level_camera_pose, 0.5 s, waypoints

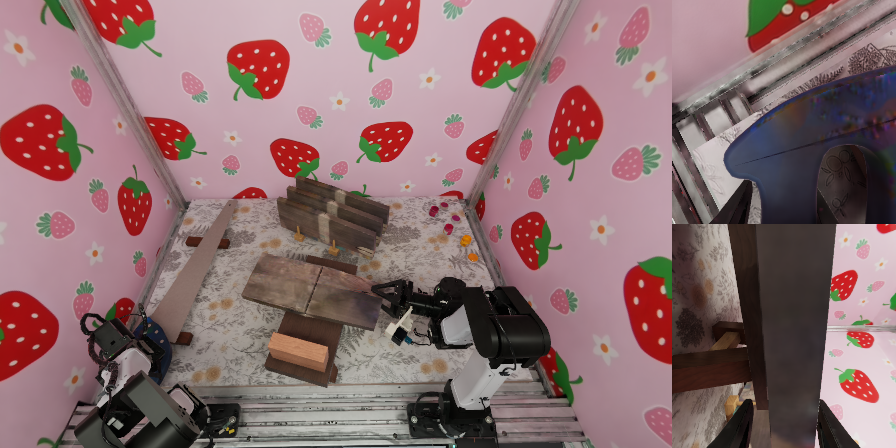R 105 726 387, -97 1 24, 0 -100 1, 47. L -518 845 248, -44 87 22, 51 4 86, 39. Camera 871, 0 75 66, 100 0 0
R526682347403501524500400501047 L371711312456587522551504586039

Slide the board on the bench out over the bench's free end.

R526681348403500525500400501046 L369713314455586524553503585038
